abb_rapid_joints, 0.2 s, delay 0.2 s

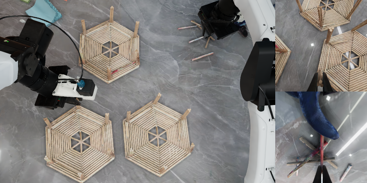R joints 3 146 131 -74 -9 67, 494 -257 23, 1 15 -99, -90 -43 -7, 4. L joints -20 102 66 -50 36 84, 274 102 80, -14 -57 -81, -96 26 -2, 10. Camera 0 2 875, 35 -6 -94, -2 -100 5
T_ROB_R: MoveAbsJ [2.8,146.0,131.2,-73.6,-8.6,67.0], vmax, fine, tool0;
T_ROB_R: g_MoveTo 3.9;
T_ROB_L: MoveAbsJ [-19.9,101.7,66.4,-49.9,35.9,84.1], vmax, fine, tool0;
T_ROB_L: g_MoveTo 9.6;

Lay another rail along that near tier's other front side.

T_ROB_R: MoveAbsJ [2.8,141.6,131.0,-74.0,-8.4,67.0], vmax, fine, tool0;
T_ROB_R: g_MoveTo 0.7;
T_ROB_L: g_MoveTo 6.7;
